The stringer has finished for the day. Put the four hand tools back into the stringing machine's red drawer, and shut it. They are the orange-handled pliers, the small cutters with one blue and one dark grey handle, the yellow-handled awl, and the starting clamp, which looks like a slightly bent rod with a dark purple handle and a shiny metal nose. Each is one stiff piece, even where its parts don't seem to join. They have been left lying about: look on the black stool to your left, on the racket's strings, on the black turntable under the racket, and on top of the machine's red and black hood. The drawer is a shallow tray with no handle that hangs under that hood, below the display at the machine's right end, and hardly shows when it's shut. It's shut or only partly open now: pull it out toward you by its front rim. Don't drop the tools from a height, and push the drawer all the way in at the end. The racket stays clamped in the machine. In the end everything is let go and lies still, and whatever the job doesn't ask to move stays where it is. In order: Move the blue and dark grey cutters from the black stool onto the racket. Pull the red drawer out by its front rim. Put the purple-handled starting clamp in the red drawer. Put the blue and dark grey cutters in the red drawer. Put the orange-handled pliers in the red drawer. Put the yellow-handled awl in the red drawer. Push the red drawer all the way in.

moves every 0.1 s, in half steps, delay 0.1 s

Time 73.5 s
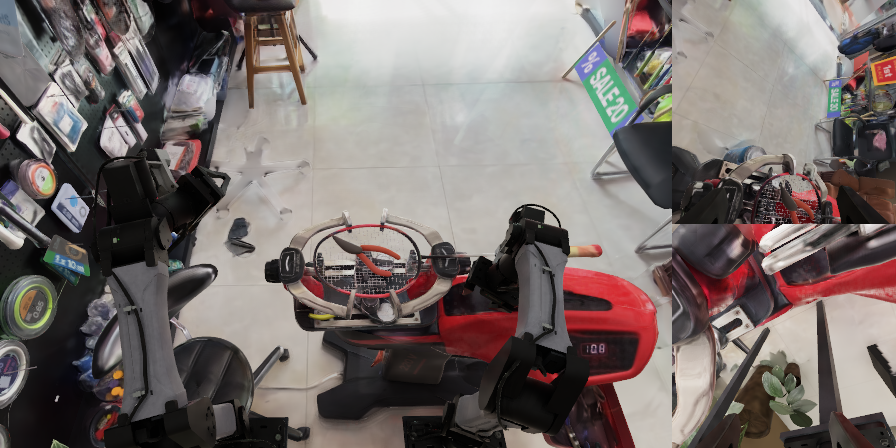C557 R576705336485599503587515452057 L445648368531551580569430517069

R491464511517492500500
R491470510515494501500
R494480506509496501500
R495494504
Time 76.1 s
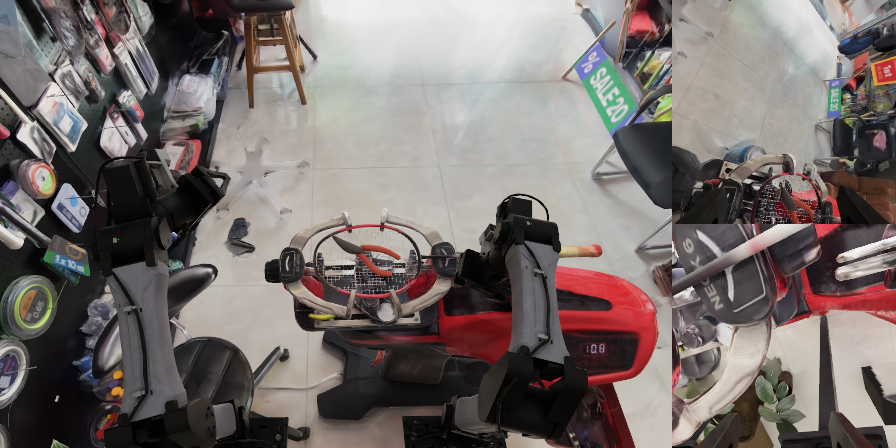C557 R568699340484598510594518471057 L445648368531551580569430517069

R436464535518446498500
R435466533518446498500
R434468536518446498500
R432468536518446498500
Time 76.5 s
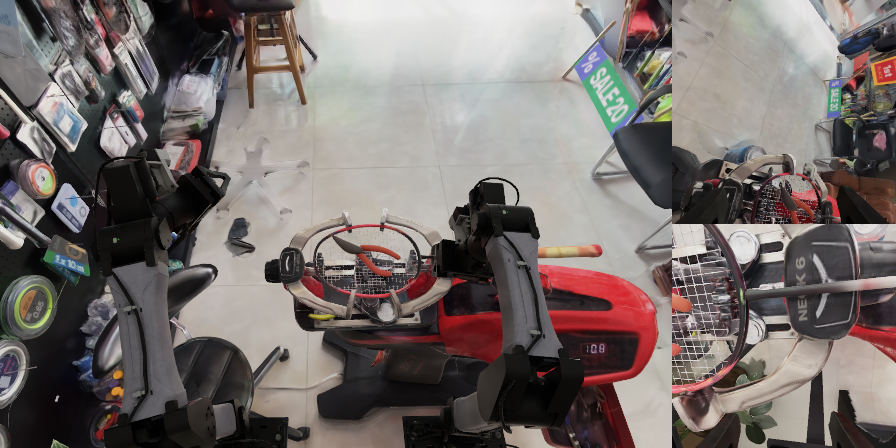C557 R558694346483597514598518499057 L445648368531551580569430517069

R432468536520446497500
R430470537520444495500
R430470537520444495500
R432474541521444495500
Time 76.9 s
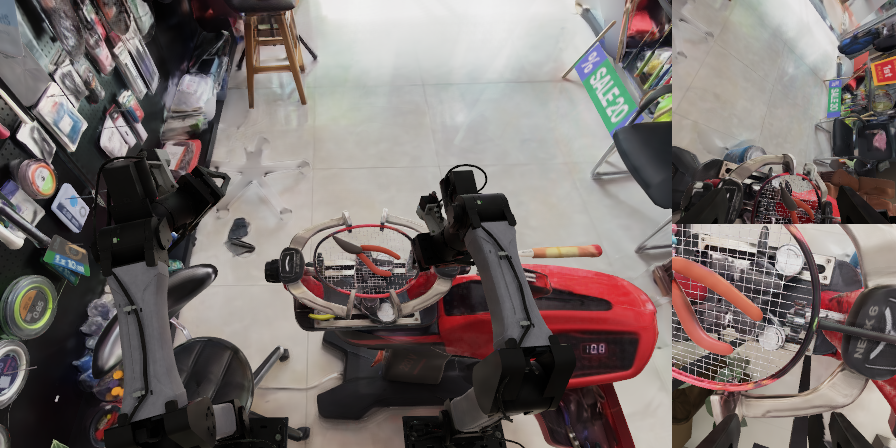C557 R546690351480597516595515527057 L445648368531551580569430517069

R433476540521446495500
R435480539521446495500
R433482540521444495500
R432490543521444493500
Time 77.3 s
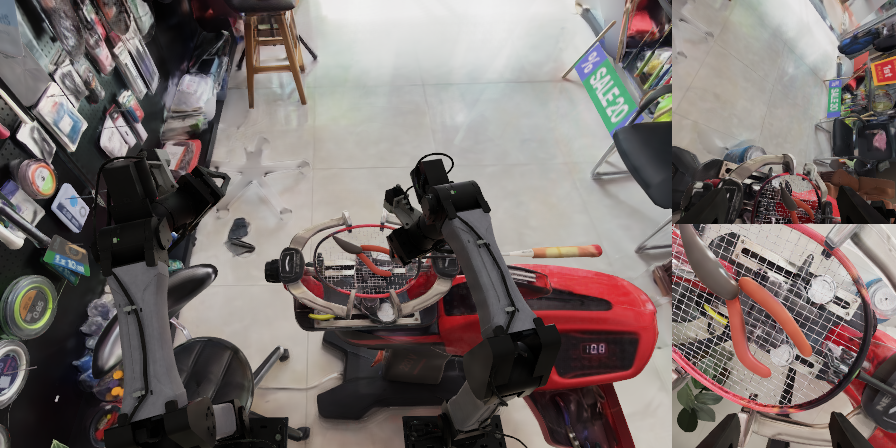C557 R534688356478596517584510553057 L445648368531551580569430517069

R430496543523444492500
R433502544521446493500
R440506546521450495500
R451504547521458495500
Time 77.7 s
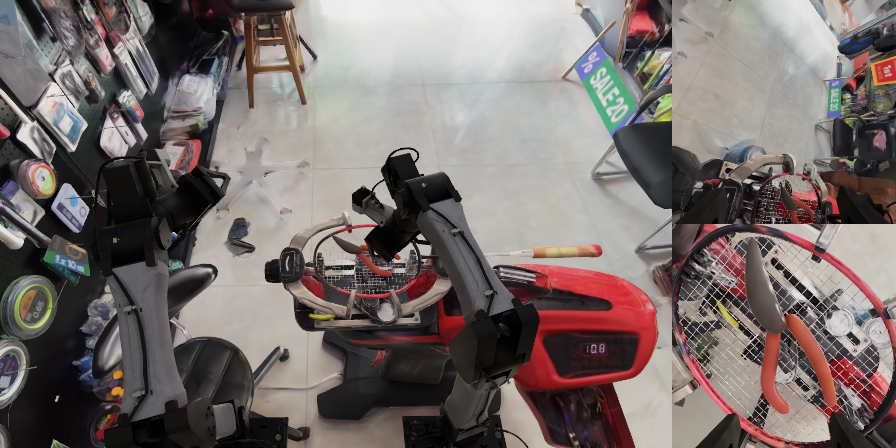C557 R523690360476596514567506574057 L445648368531551580569430517069

R461504541520466495500
R467502539518472498500
R473500537516478499500
R478500535516482499500
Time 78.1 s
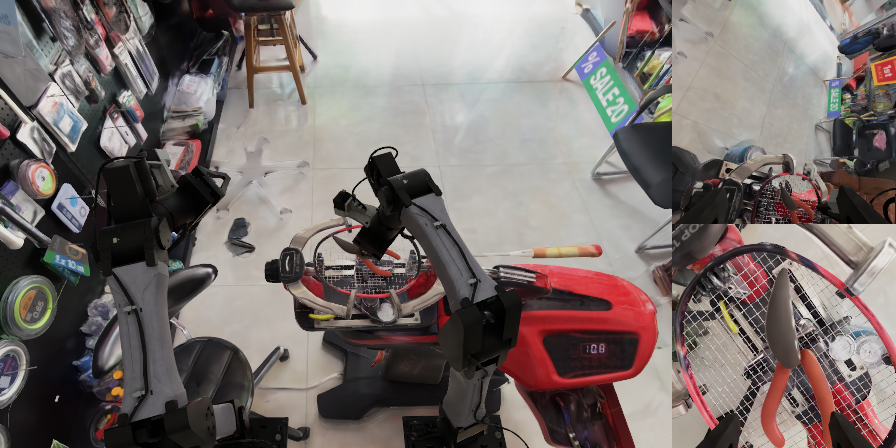C557 R517693363476596513553502585057 L445648368531551580569430517069

R479500532515484499500
R481498532515484499500
R479498532515486499500
R479498532515486499500
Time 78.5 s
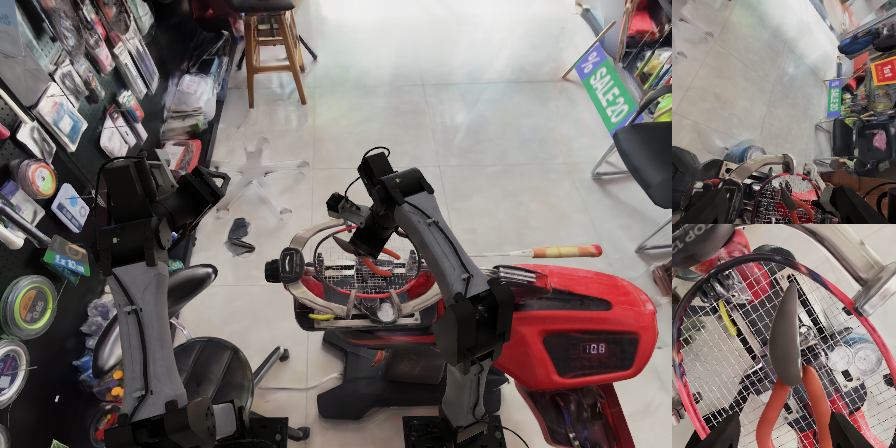C557 R514694364476596512547501588057 L445648368531551580569430517069

R483498529513488500500
R488494527513492502500
R494492525513494502500
R494490525513496502500
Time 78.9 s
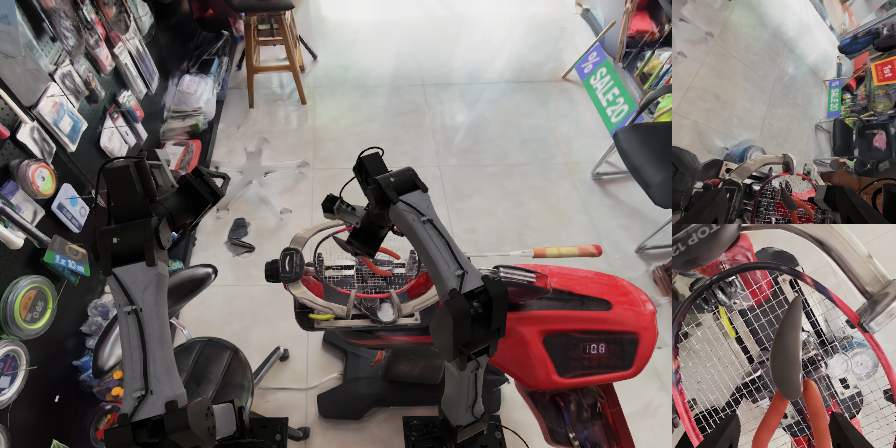C557 R513695365475596511543500590057 L445648368531551580569430517069

R495490523511496502500
R495490523511498501500
R496490520511498501500
R497494516508498499500
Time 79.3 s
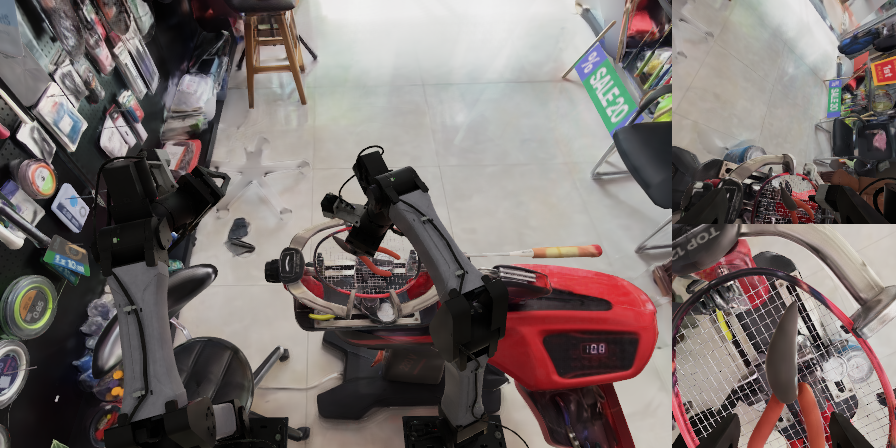C557 R512695366475596514542498591057 L445648368531551580569430517069

R499498509
R499500504
hold
hold
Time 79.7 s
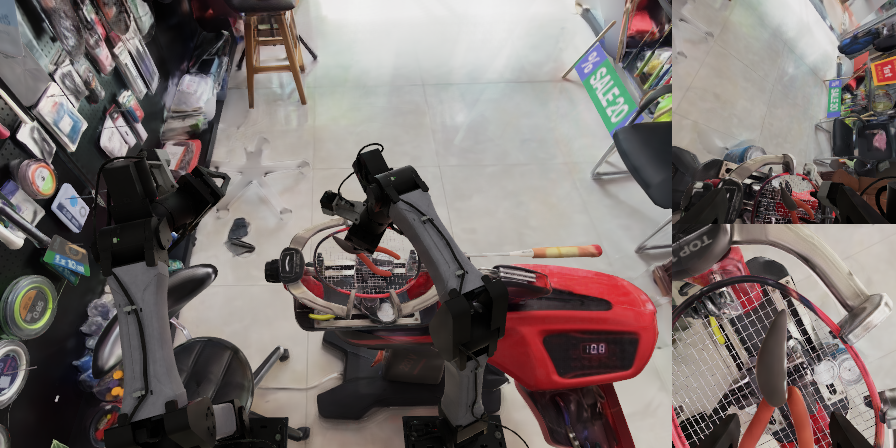C557 R512694368475595516541495591057 L445648368531551580569430517069

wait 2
R495504498498502501500
R493510498496502499500
R492512496
R491514499495504498500
R492514496493506498500
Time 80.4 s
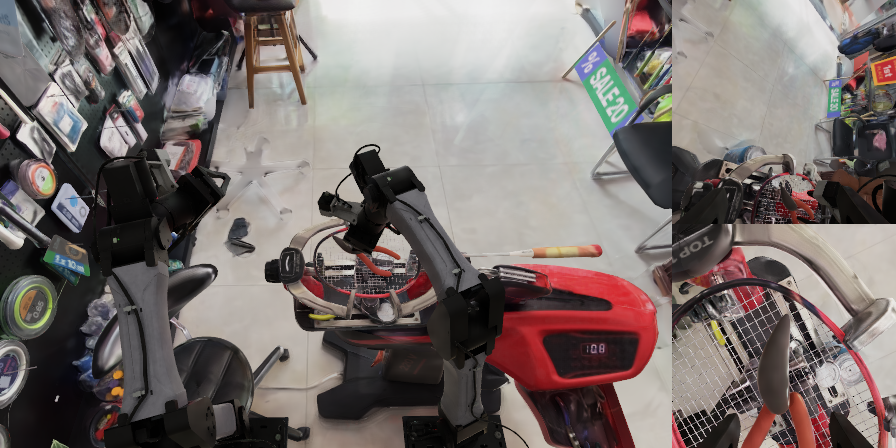C557 R511695368475596515540496591057 L445648368531551580569430517069

R493512498493506498500
R495514498493508498500
R496514495493508498500
R498514494493508498500
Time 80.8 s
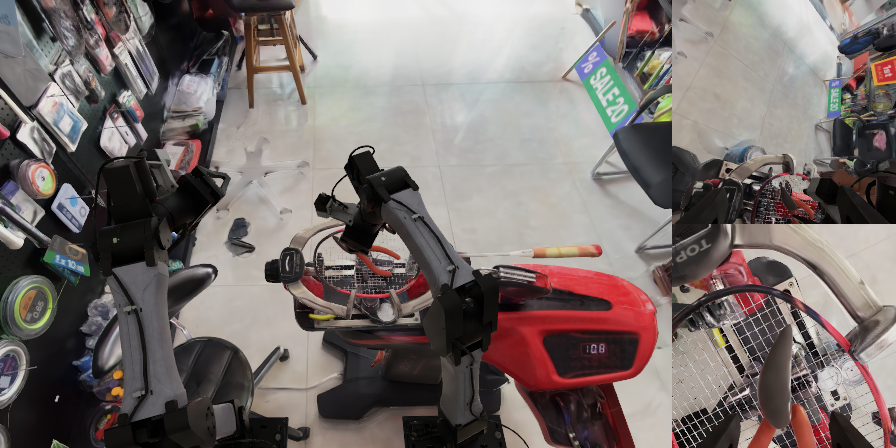C557 R509697369476596514540497591057 L445648368531551580569430517069

R496516495493508498500
R496518495492508496500
R497516497493508498500
R497518497495506498500
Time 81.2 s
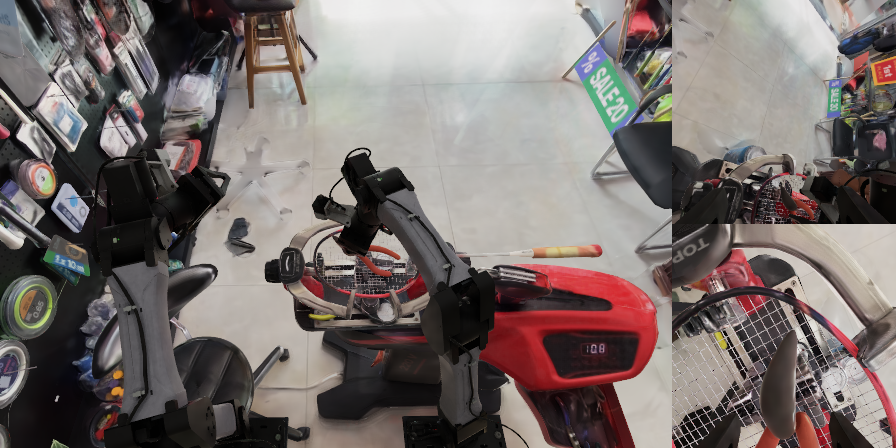C557 R508699368477597512541498591057 L445648368531551580569430517069

R497516499496506499500
R497516499497506499500
R497520497496506499500
R499526496496506499500
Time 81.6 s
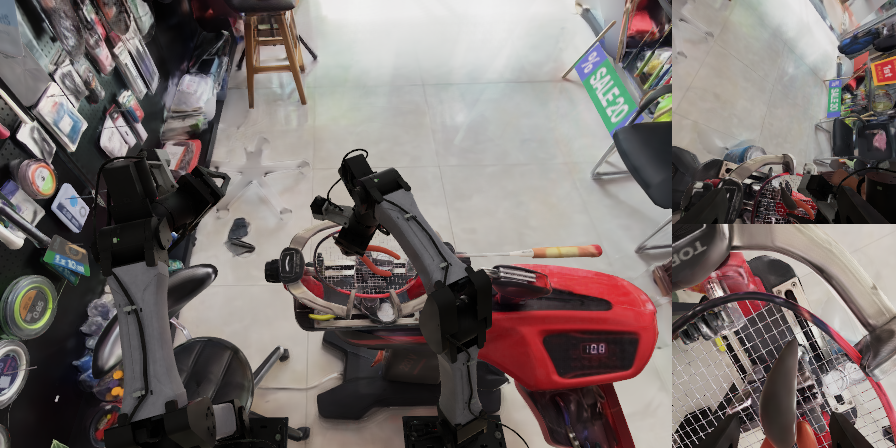C557 R507700369478597513541497591057 L445648368531551580569430517069

R500528494493506498500
R501534491493508498500
R501536491493506498500
R501534491493506498500
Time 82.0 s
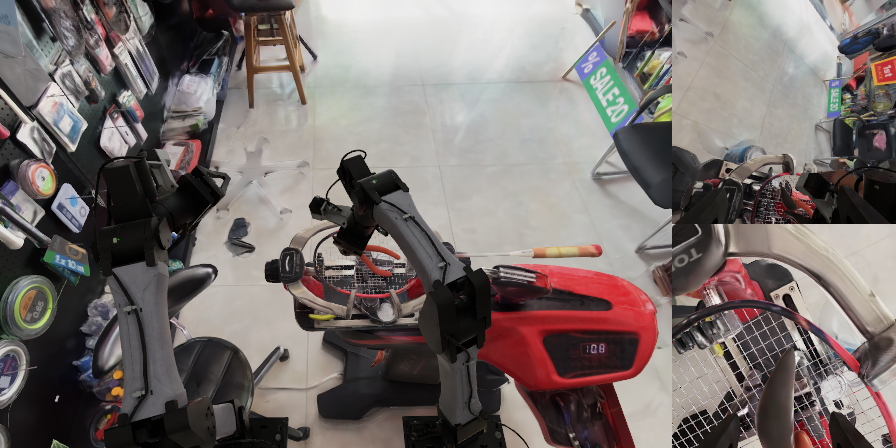C557 R506702370477596514541497591057 L445648368531551580569430517069

R501530491493506498500
R500530494493506498500
R503530490493506498500
R505534490493506498500
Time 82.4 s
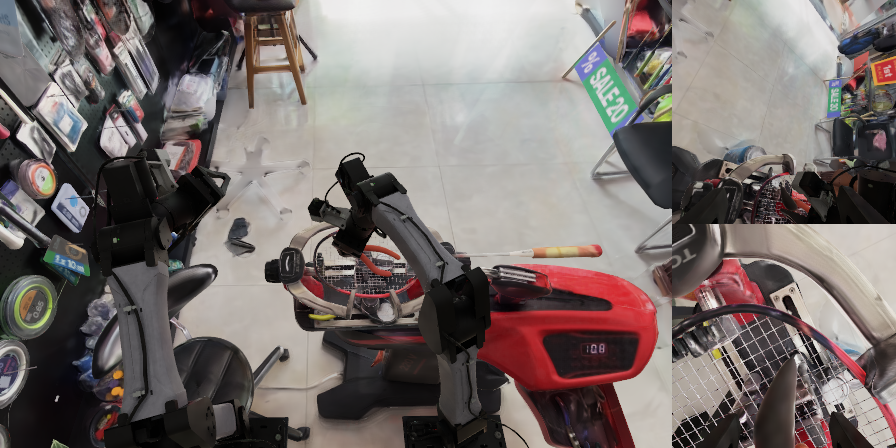C557 R505703370477596514541497591057 L445648368531551580569430517069

R504536488493506498500
R504536488493506498500
R505532490493506498500
R505526490493506498500
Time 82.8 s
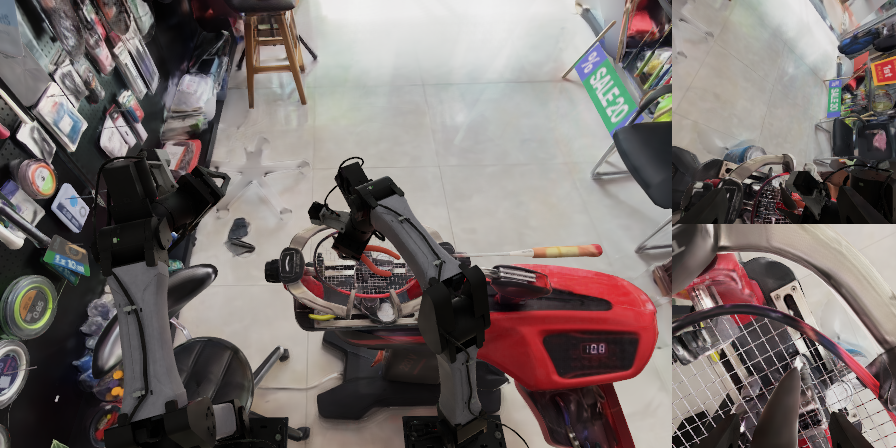C557 R505707370477597513541497591057 L445648368531551580569430517069

R500500500500500500500
hold
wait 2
R500502500500500500460
R500502500500500500460
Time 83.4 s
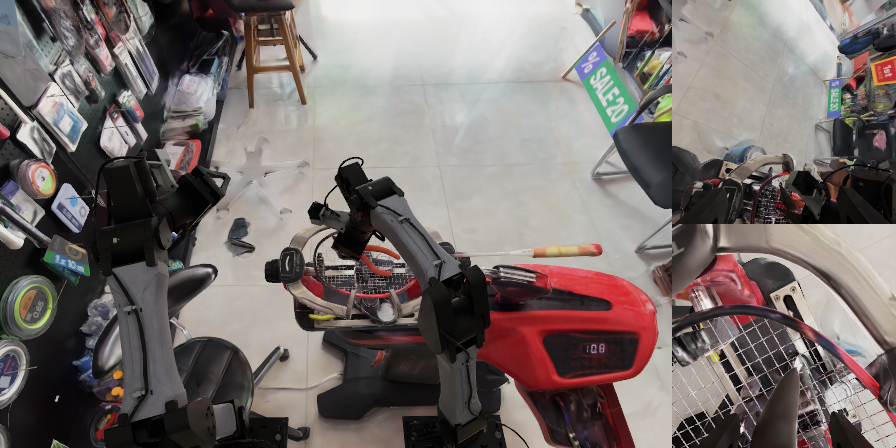C557 R505707370477596513541497591047 L445648368531551580569430517069

R500502500500500500462
R502502499500500500477
R502500499500500500478
R501502497500500500478
